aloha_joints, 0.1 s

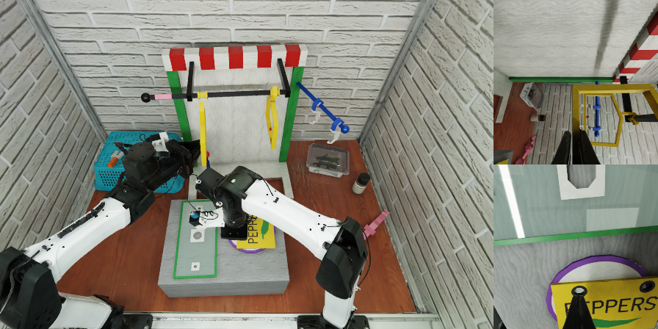R joints 53 104 100 -82 1 -36, 214 -25 192, 5 5 -100, 100 -2 5, 0. L joints -24 81 59 17 15 -87, 405 73 338, 77 -63 -8, 5 -7 100, 7. Camera -115 -57 903, 62 0 -78, 0 -100 1
[-0.426, 1.413, 1.034, 0.296, 0.255, -1.526, 0.07, 0.927, 1.810, 1.753, -1.438, 0.020, -0.628, 0.00]

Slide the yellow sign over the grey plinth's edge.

[-0.436, 1.442, 1.074, 0.358, 0.264, -1.562, 0.00, 0.955, 1.859, 1.778, -1.478, 0.025, -0.617, 0.00]
